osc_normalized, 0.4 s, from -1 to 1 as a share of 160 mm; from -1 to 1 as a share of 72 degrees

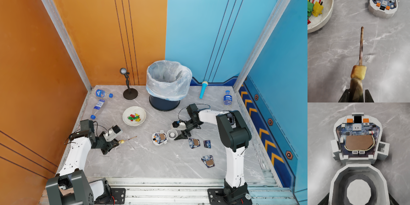R 331 -63 15, -18 76 -63, 97 25 2, 62. L 236 267 97, 34 -54 -77, -83 -56 3, 20. Camera -123 51 882, 63 1 -77, 1 -100 -1

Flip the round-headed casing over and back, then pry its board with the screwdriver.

[0.000, 0.000, 0.000, 0.002, 0.001, -0.002, 0.55, 0.125, -0.524, 0.328, 0.242, 0.099, -0.199, 1.00]
